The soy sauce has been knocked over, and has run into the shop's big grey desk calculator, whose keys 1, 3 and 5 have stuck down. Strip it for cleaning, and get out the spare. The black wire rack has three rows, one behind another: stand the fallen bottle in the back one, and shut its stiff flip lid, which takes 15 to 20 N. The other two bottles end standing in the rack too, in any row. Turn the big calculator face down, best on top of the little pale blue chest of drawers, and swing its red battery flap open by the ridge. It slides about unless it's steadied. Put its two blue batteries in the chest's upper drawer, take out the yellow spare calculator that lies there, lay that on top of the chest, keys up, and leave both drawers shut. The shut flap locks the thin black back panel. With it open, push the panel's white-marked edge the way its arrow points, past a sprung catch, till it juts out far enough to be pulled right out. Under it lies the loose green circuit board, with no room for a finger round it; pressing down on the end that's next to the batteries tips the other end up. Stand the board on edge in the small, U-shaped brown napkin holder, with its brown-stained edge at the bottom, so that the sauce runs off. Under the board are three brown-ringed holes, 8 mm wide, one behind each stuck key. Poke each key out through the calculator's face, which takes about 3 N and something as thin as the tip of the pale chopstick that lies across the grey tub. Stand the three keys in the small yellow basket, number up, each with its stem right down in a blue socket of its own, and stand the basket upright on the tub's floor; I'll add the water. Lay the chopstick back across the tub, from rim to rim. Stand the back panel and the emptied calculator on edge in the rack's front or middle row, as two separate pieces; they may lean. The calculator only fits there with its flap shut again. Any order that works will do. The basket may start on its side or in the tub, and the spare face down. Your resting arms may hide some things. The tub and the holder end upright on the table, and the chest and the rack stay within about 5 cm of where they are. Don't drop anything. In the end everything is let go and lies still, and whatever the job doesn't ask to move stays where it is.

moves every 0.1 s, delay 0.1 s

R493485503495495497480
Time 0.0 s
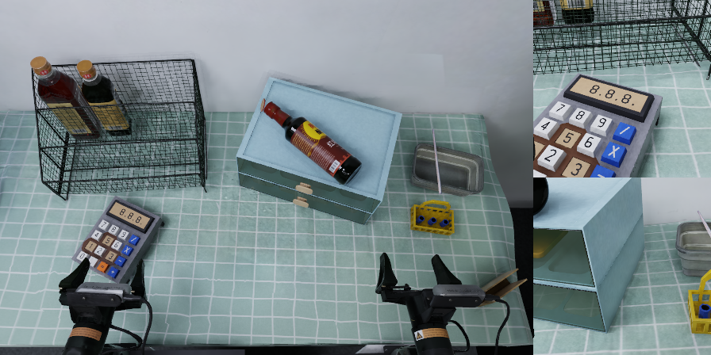C565 R574693298498525597599512499100 L429697294500538593600503499100

R487470506490489493480
R482458512487487490490
R482454516486488488500
R483459521485489487500
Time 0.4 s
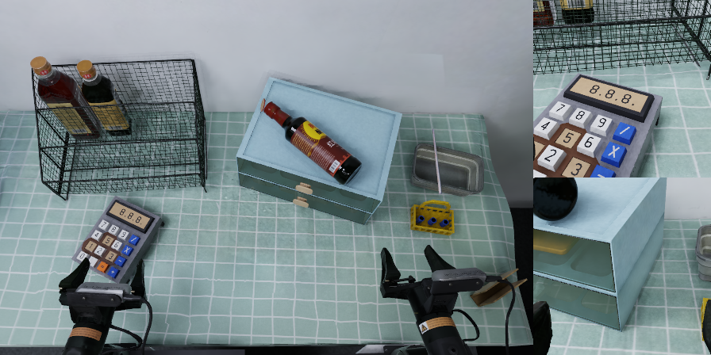C565 R569684300489536593599506509080 L429697294500538593600503499100

R483462524485489486500
R482467529485486485500
R481470533485484486500
R479476534486484488500
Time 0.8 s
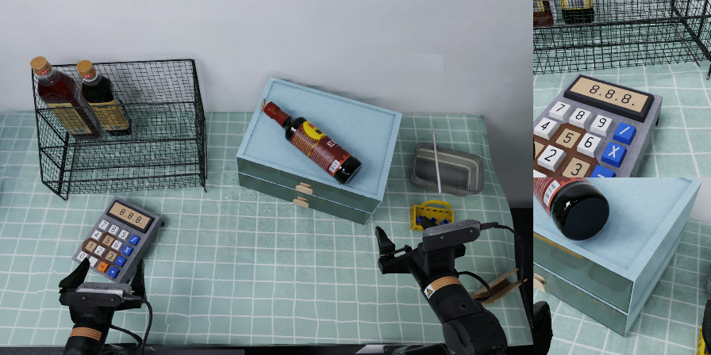C565 R563671308484554583597493523080 L429697294500538593600503499100

R477481534487485489500
R484487526491490491500
R483491527491490490500
R482494531490490488500
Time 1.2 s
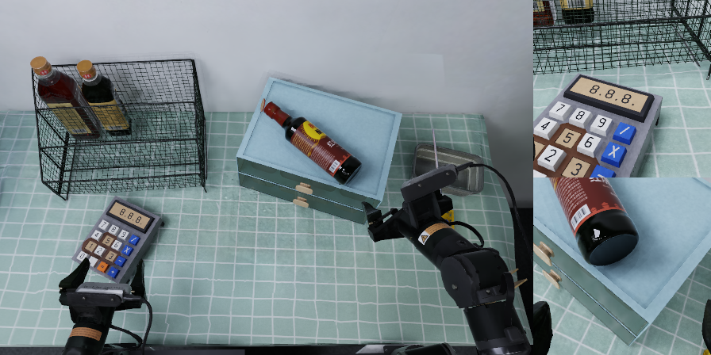C565 R556665319479567571592489538080 L429697294500538593600503499100

R484493528492491489500
R483498529492491489500
R481501531491490489500
R481501529492491489500
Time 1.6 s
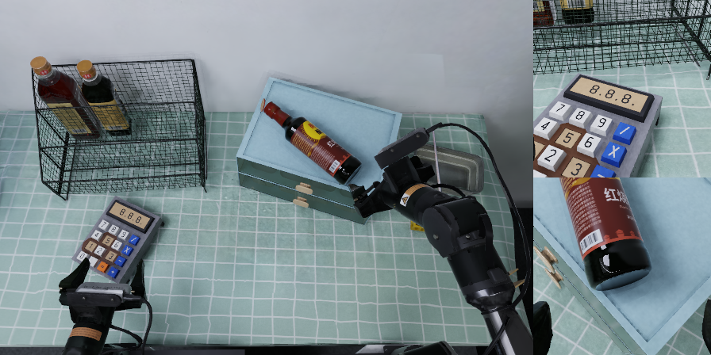C565 R549665329480576561586484549080 L429697294500538593600503499100

R480505529492491489500
R479508528492491488500
R479509528493491489500
R487506518495494492500
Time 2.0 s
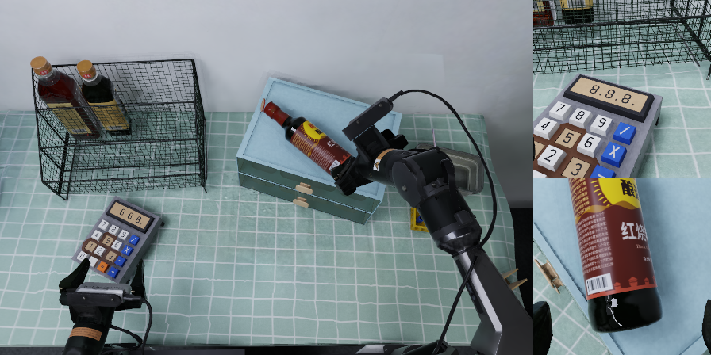C565 R541667339483584551578480559080 L429697294500538593600503499100

R490506514496495493500
R490506512497495493500
R490506513497495493500
R491506511497496494500
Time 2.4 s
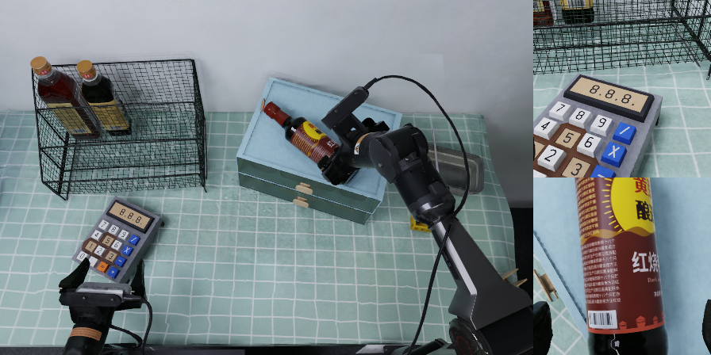C565 R537670344486588546573478564080 L429697294500538593600503499100

R494504509498497495500
R495503508499497496500
R496502507499497496500
R496502507499497496500
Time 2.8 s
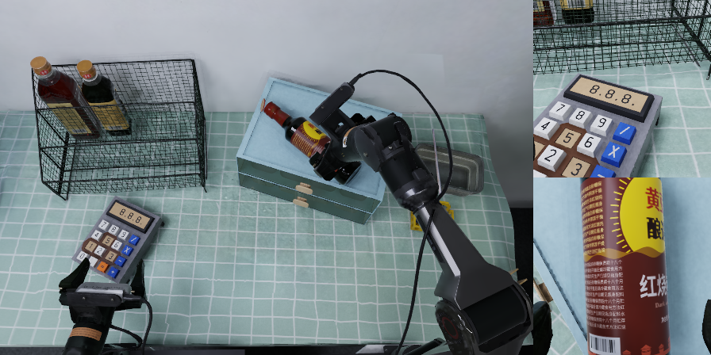C565 R534672347488590543571478567080 L429697294500538593600503499100

R496502507499497496500
R497501506499498497500
R498500504499498497500
R500499502
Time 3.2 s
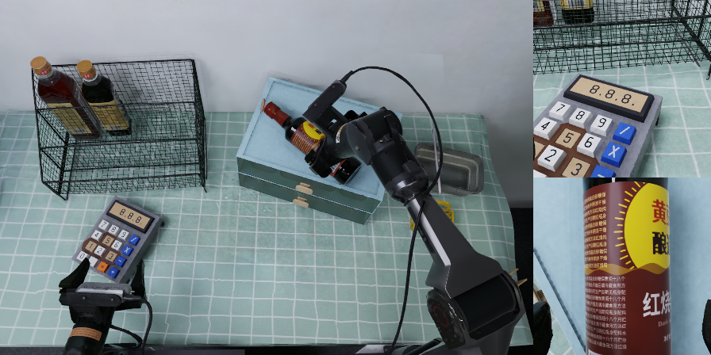C565 R532674349489591541568477569080 L429697294500538593600503499100

R501498501
R501497501
R501497502
R501497502
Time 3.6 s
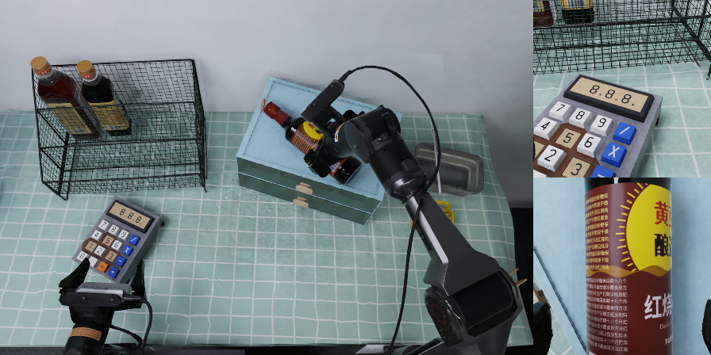C565 R532674349489591540568477570080 L429697294500538593600503499100

R502498501
hold
hold
hold
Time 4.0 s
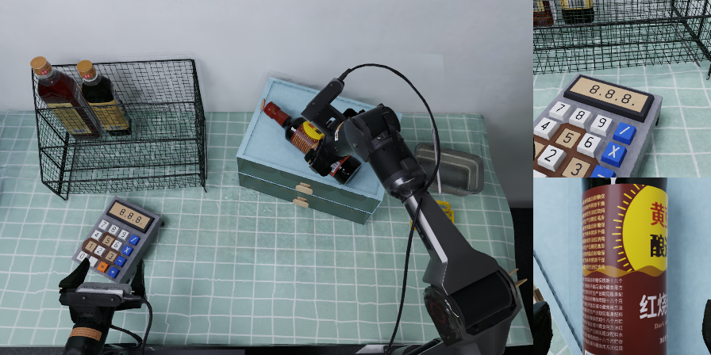C565 R532673349490591540567476570080 L429697294500538593600503499100

hold
R498512506498501498500
R496521510496502496500
R496527512495502495500
R497523509496503496500
R498518507497503497500
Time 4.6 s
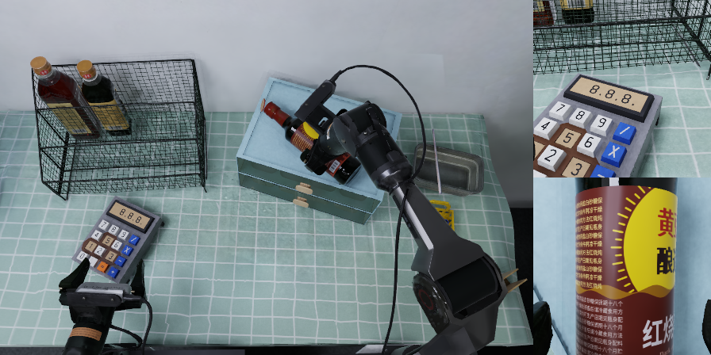C565 R531680352495593537566476571080 L429697294500538593600503499100

R499514506498502498500
R499511505498502499500
R499510504
R499508504499502499500
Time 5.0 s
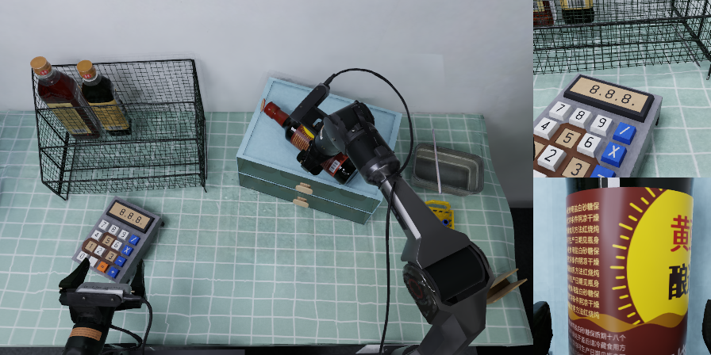C565 R531685354498594534566476571080 L429697294500538593600503499100

R499508504
R499508504499502499500
R499508504
R499505503
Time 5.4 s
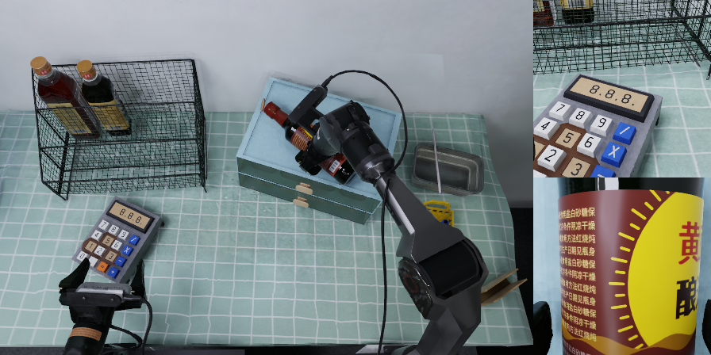C565 R531688355500594533566475571080 L429697294500538593600503499100

R500502501
hold
hold
R499500501500501500460
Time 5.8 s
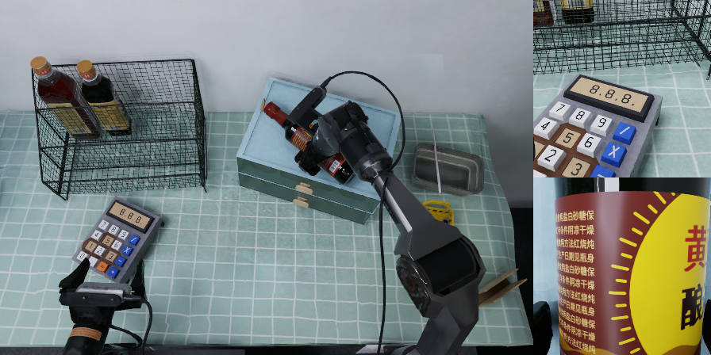C565 R530689355500595532566476571080 L429697294500538593600503499100

R499500501500501500460
R500500501500501500460
R500500501500501500460
R500500501500501501460
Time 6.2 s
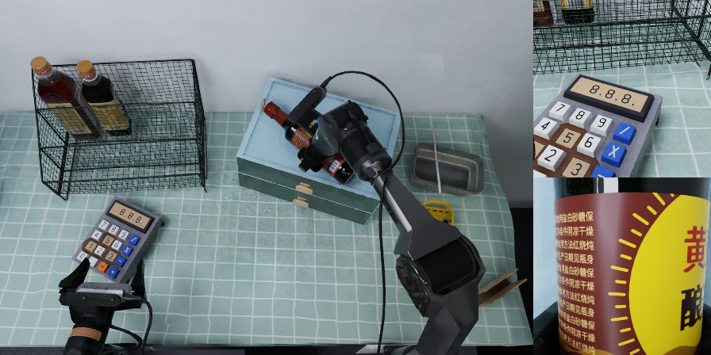C565 R530689355501595532566476571062 L429697294500538593600503499100

R500500501500501501460
hold
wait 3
R499484500504499502490 L500500500500500500462
R499469500508499503490 L500500500500500500462
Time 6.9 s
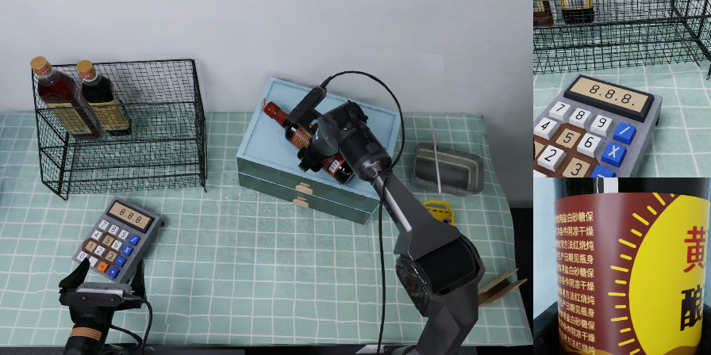C565 R530689355501595532567476570062 L429697294500538593600503499093

R499465500509499504490 L500500500500500500477
R499451500512498505490
R499437501516497507490
R498433503517497507490
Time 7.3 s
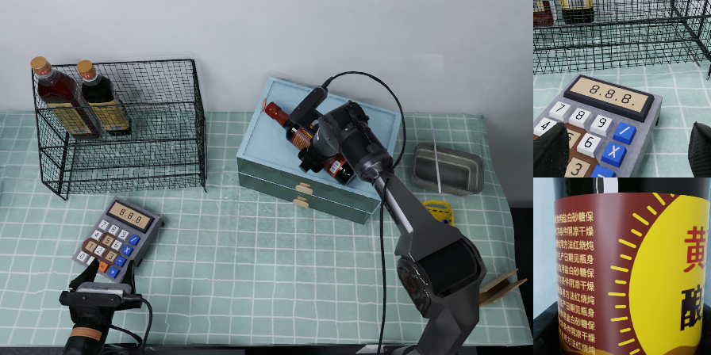C565 R531687354501595532567476570062 L429697294500538593600503499063

R486433499521495512490
R474436495524493516490
R464450487524492520490
R457463484522492522490
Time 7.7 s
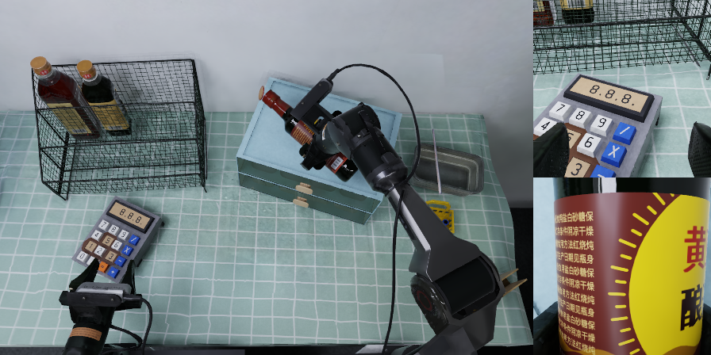C565 R528678352493590543567473569062 L429697294500538593600503499063

R462469486519493520490
R466473483518494521490
R469473480519495523490
R473469482519496522490
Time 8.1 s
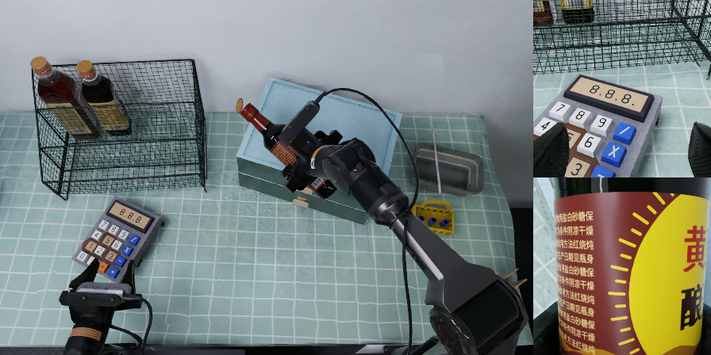C565 R518681343476584548567478571062 L429697294500538593600503499063

R475470482519497523490
R474472480519497525490
R475472481519497525490
R479475479518497525490
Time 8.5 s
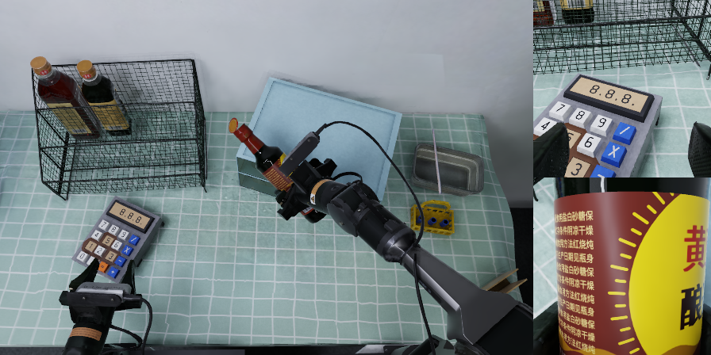C565 R513687333463577553568484571062 L429697294500538593600503499063

R482476479518498525490
R485476479518498525490
R490475478517499525490 L510494505501504496500
R495474478517500525490 L519487510501508493500
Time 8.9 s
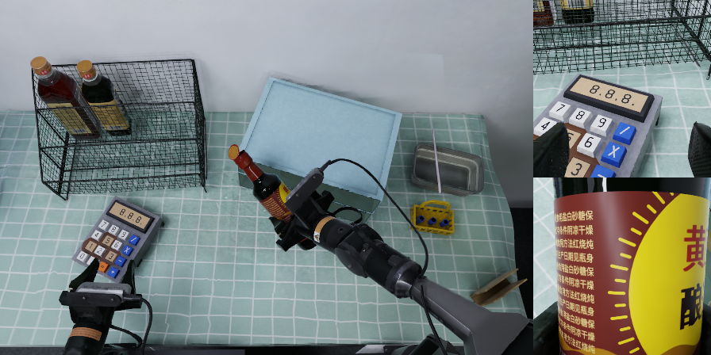C565 R512695321451568555569491572062 L429697294500538593600502498063

R498473477517500526490 L527481514502512490500
R495466490516500521490 L520482511503508492500
R496469494516501520490 L524480513503508490500
R498473494516500520490 L529479515502509488500
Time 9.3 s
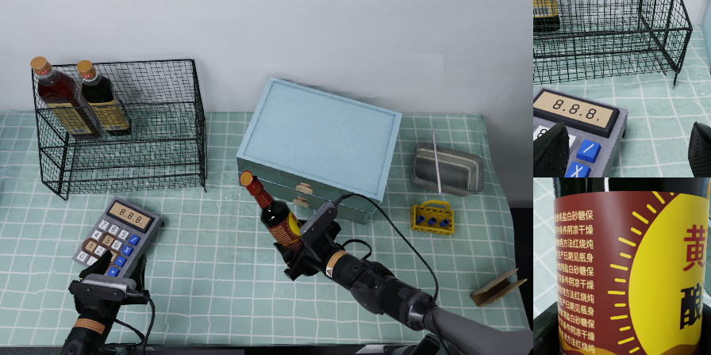C565 R514702310444560557570498571062 L436694297513537592599495488063

R499474495516501519490 L530479516502509488500
R496478500514500516490 L533478516502510486500
R491481506514500514490 L536479517501510486500
R489480511514500513490 L534481516500509486500
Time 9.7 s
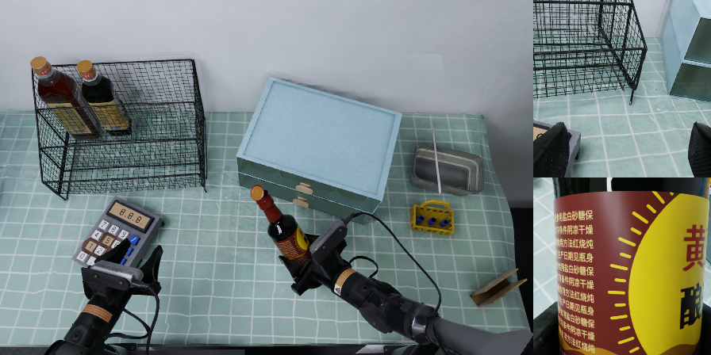C565 R517707305440555558571502571062 L446689302528535590596484477063

R489482512514500512490 L536483515500510486500
R489485512513500511490 L539485515499511485500
R489485511513499511490 L539486513499512487500
R489486511513499510490 L542487511499512487500
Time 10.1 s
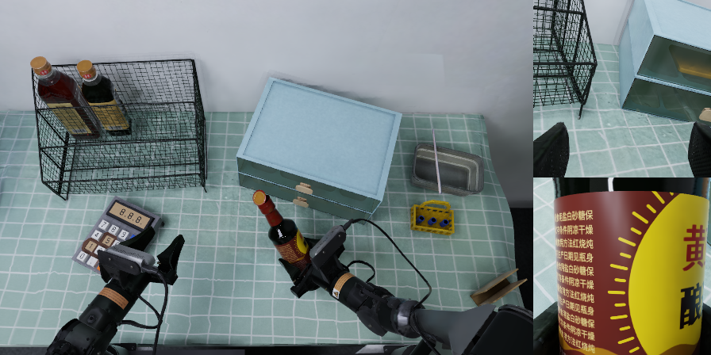C565 R517713305440553560571502570062 L457686306541532586590470468063

R489487511513499510490 L545490509499511487500
R491492509511499508490 L544492509499508487500
R493491506509499507490 L544494508499507487500
R495488503508499505490 L543496507498507487500
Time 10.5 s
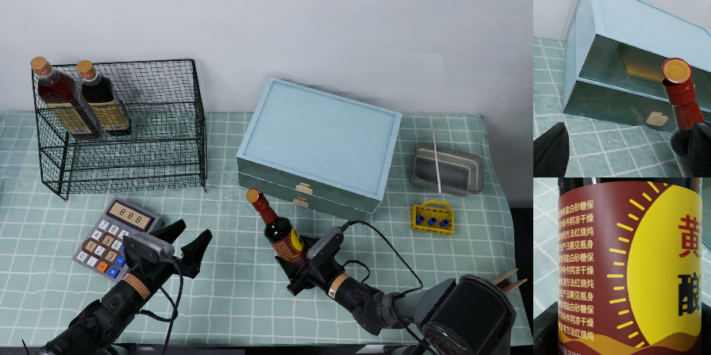C565 R515715307437546562571503570062 L471684309555528579581458459063

R497487502507499504490 L541498505498507488500
R498487502506499503490 L530497503499505491500
R498487502506499503490 L525498501499505492500
R498487502506499503490 L522499500499504493500
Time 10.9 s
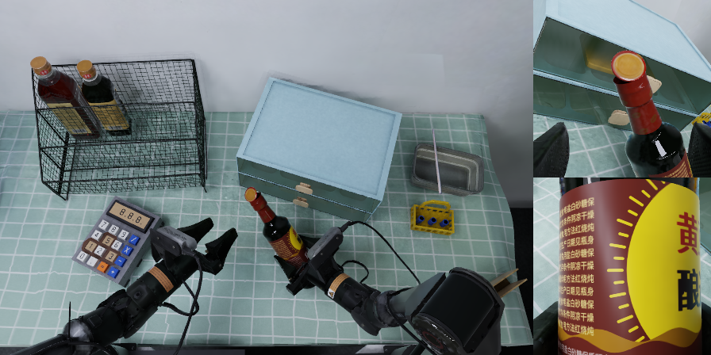C565 R515716308436545563571503570062 L483686310563526573573449455063

R498487502506499503490 L522500499499504493500
R497488502505499503490 L520499499499504494500
R496488503505499503490 L517498500499503495500
R496489504504500503490 L514498500499502495500
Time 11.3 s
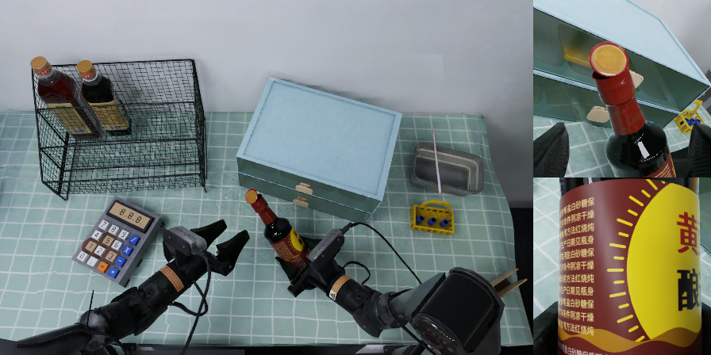C565 R516716307436544563571501571062 L489687309568524570568444453063

R496490504503500503490 L513499500500502496500
R497491503503500503490 L512499500500502496500
R498493503 L512498501500502496500
R498493503 L511498501500501496500
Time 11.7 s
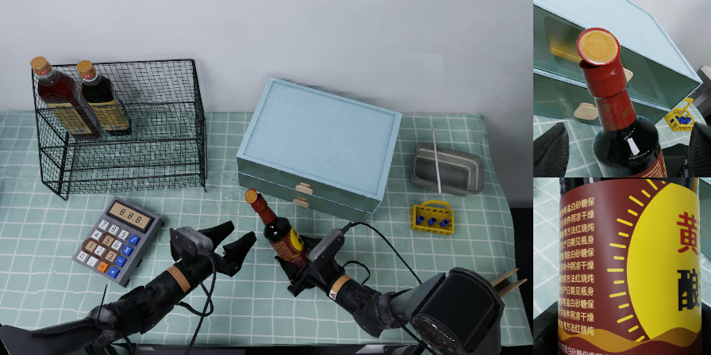C565 R515715307436543564571501571062 L492688309570523568566443451063

R498494502 L508497501500501497500
R498495502 L505497501
R498496502 L503497501
R498496502 L503497501
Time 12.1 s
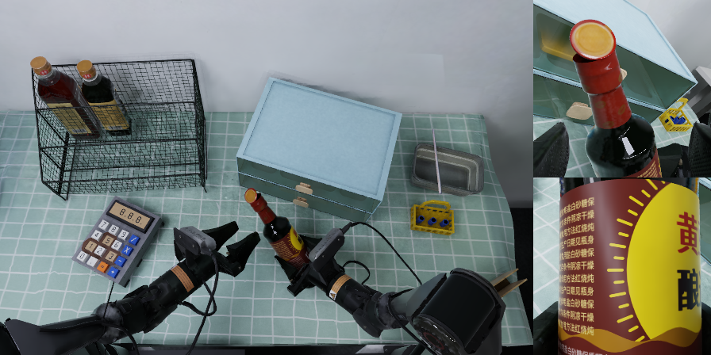C565 R515714307435542564570501571062 L494688309571522567565441451063

R499497501 L503497501
R499497501 L503497501
R499497501 L503498501
R499498501 L502499501
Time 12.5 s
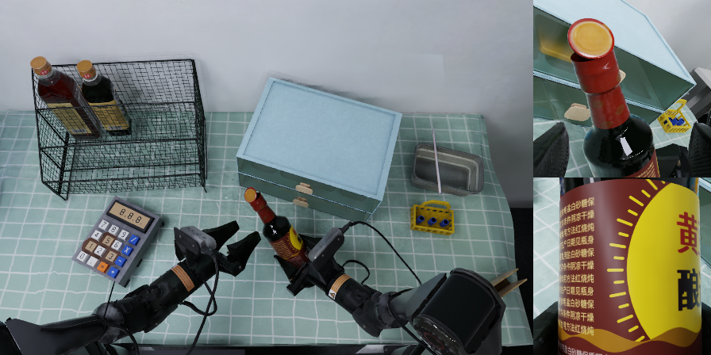C565 R515714307435541564570501571062 L494688309571521567564441451063

hold
R500498501
R500498500
R500500500 L503506507495500495500
R499503500 L505513515491500491500
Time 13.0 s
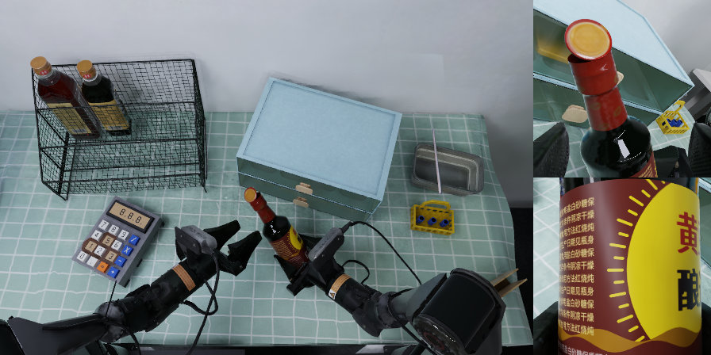C565 R515714307435541564570501571062 L495688309571521567563440451063

R500502501 L508517520489500489500
L510516521489501489500
R499495502502500502490 L508509515493501492500
R499495501502500502490 L509505513497501495500
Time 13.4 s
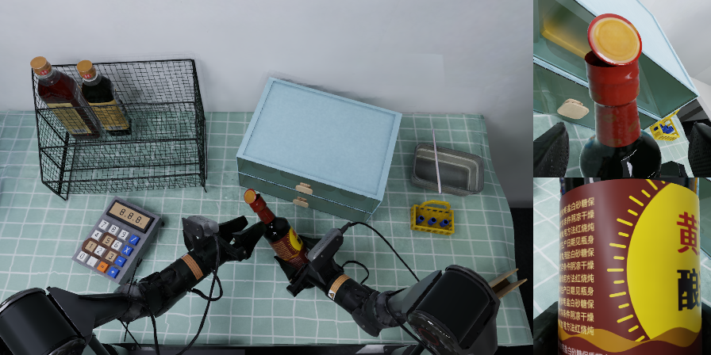C565 R515715307436543563570501571062 L498694315573521565556428460063

R499496501 L510503511
R499495501502500502490 L510502512
R499495501502500502490 L506502509
R499495501502500502490 L505502507
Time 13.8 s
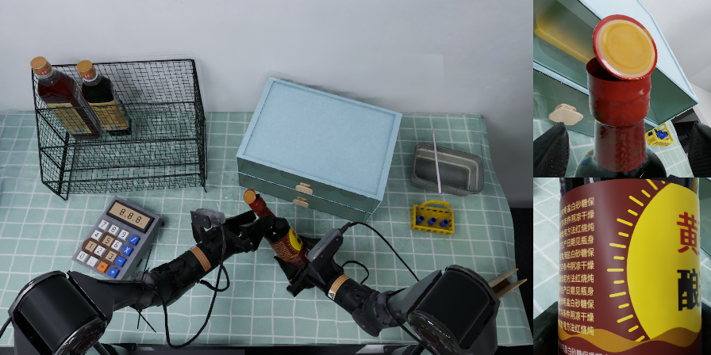C565 R515715307435543563570501571062 L501695319575519564553425460063

R499495501502500502490 L504502506
R499495502502500502490 L505502506
R499495501502500502490 L505502507
R499495502502500502490 L505503507
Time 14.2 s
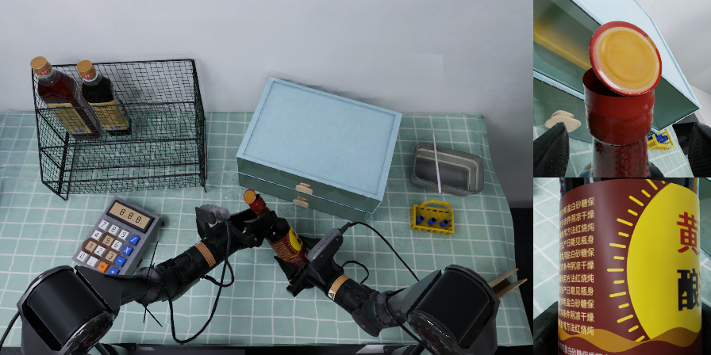C565 R515715307435543563570501571062 L503695321575519564553425460063

R499495502502501502490 L505503506
R499495502502501502490 L503503504
R499495502502500502490 L501503502
R500495502502501502490 L499504501
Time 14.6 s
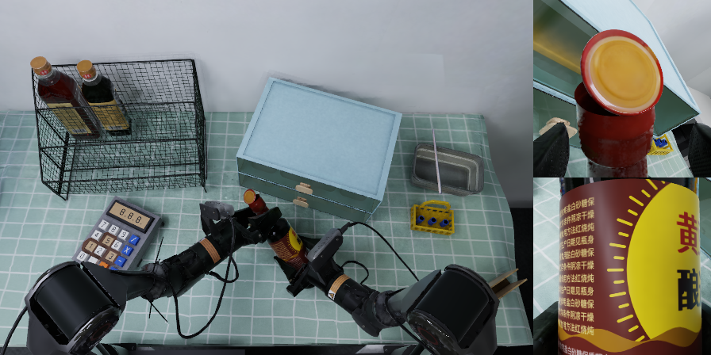C565 R515715307435543563570501571062 L505695323575518564552425459063

R499495502502501502490 L498504500
R499495502502500502490 L498504500
R499495502 L498504500
R499495501 L498504500
R499495501 L499502500
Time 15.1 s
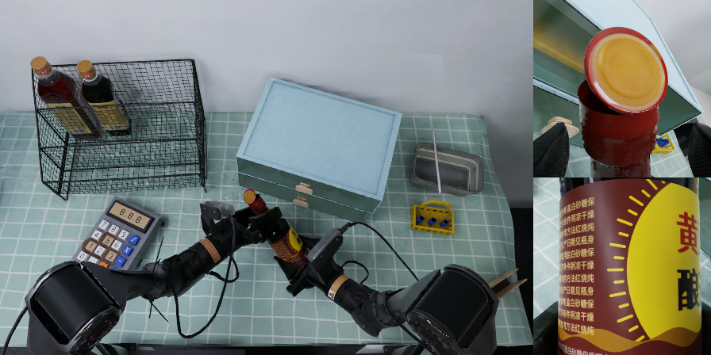C565 R515715307435543563570501571062 L505695323575519564553425460063

R499495501
R499494501
R499494501
R499495501
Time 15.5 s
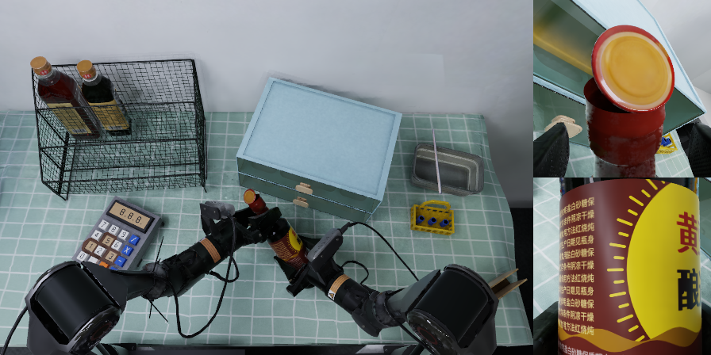C565 R515715307435543563570501571062 L505696323574519564553425461063

R499495501 L500500500500500500460
R499495501 L500500500500500500460
R499495501 L500500500500500500460
R499495502 L501499499500500500471
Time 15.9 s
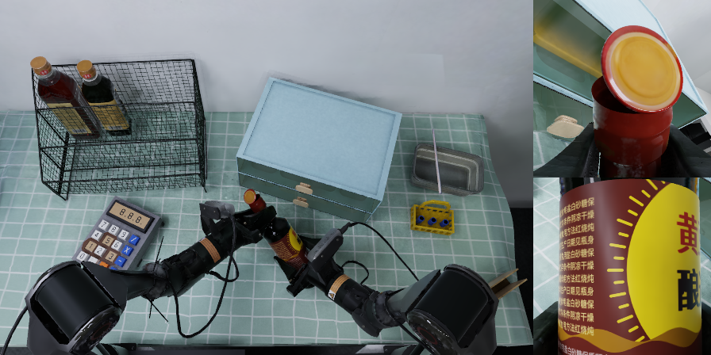C565 R515715307435543563570501571062 L505696323574520564554425461030

R499495502 L501499499500500500471
R499495502 L501499499500500500471
R499495502
R499495502
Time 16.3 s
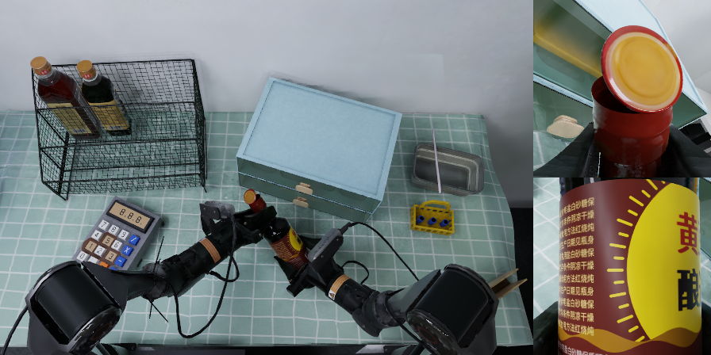C565 R515715307435542563570501571062 L505696323574520565554425461030

R499495502
R499495502
R499495501
R499495501
R499496502
R499496502
R499498501501500501520
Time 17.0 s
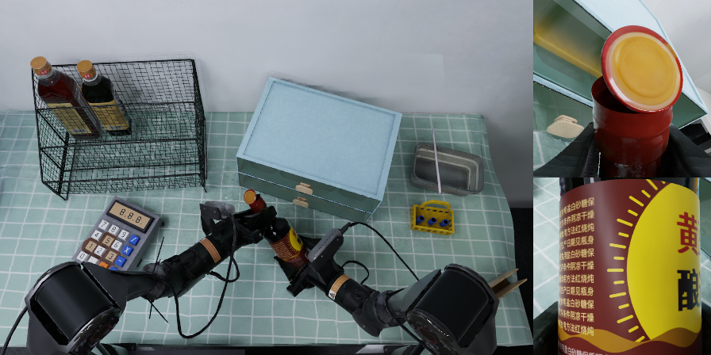C565 R515715307435542563570501572062 L505696323574520565554425461030

R500500500500500500520
R500500500500500500516
R505515495495500495500
R514513485492500492500 L501498499
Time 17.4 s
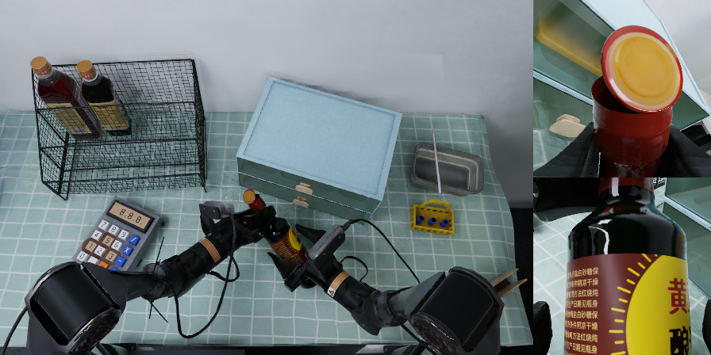C565 R513709309432532566570501571080 L504696323573521565554425463030

R520503478491499490500
R524507474487499487500
R528524468478498478500
R530535463472498471500
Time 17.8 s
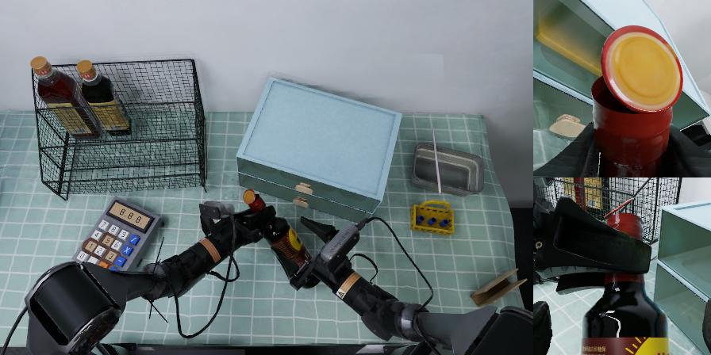C565 R515692307429518568570501572080 L504696323573521565554425463030

R530538461470498468500
R531534460469497467500 L506495497504503502490
R531530457467496467500 L512491493507506505490
R531530454467495467500 L515489492509507507490
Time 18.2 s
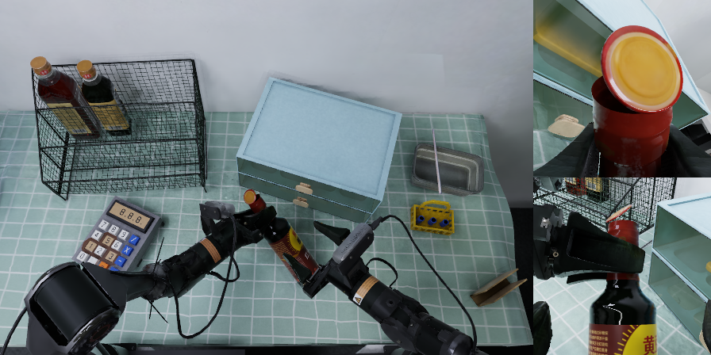C565 R520684302432532566570500572080 L505696323574520564554426461030

R531525455468496467500 L517489492509507508490
R532520458469497467500 L516490492508506508490
R535518464471499467500 L516491493508506508490
R533515470474499469500 L516492493508506507490
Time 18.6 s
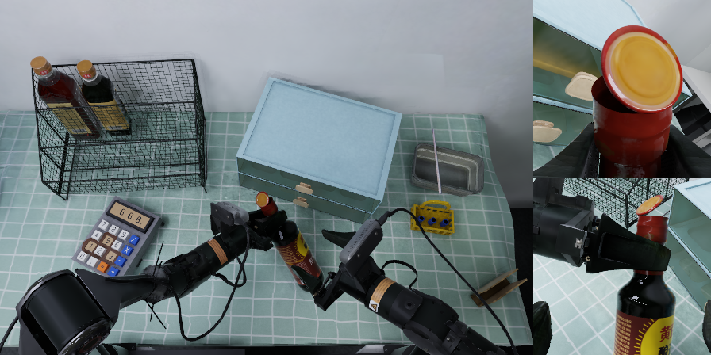C565 R523673294434550557566502575080 L511691320578519560556435448030

R531512473475499471500 L515492493508506507490
R529509475476499472500 L515492493508506508490
R526521476478499475500 L510496496505503506490
R525523477477500474500 L509497495505503505490
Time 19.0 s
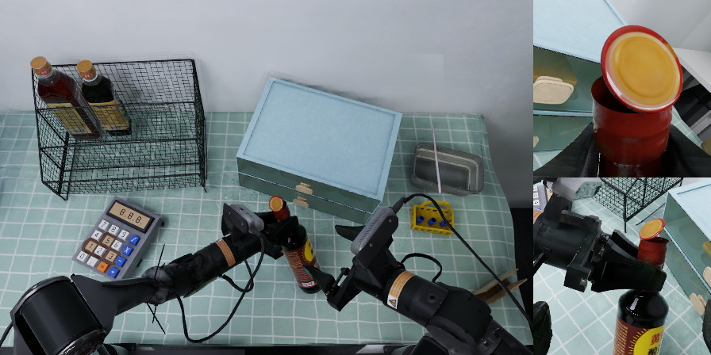C565 R526660292439558554566500575080 L516688316581520555556445438030

R525519478476500473500 L509497494506503505490
R526510478475500472500 L510496492507504506490
R525520478477499475500 L507498495505503505490
R524535478479499477500 L509498492506504506490
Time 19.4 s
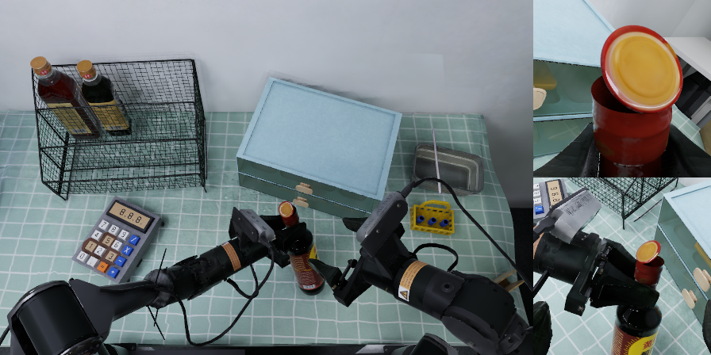C565 R527649292442564551566500575080 L520686313583519552554454430030

R522545478480499478500 L512497488509506507490
R520547479480499478500 L515496484512507508490
R520546479480499479500 L516496482513508509490
R520545479480499479500 L514498480513508508490
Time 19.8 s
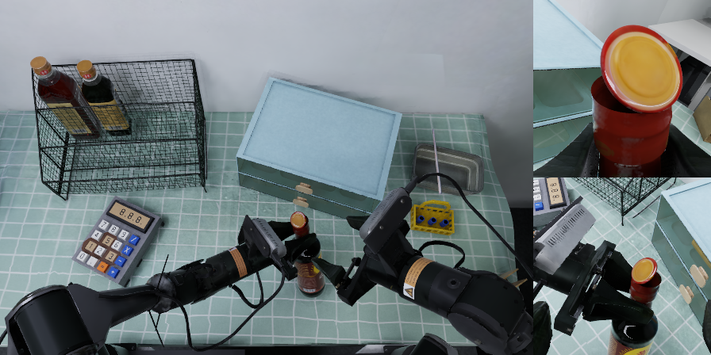C565 R528648292444566550566500575080 L525684307587519546550467420030

R520541480482499481500 L511500479513508507490
R520534481485500483500 L508502481512507506490
R519528482487500486500 L506503484510505505490
R518524484489500488500 L503504488508503504490
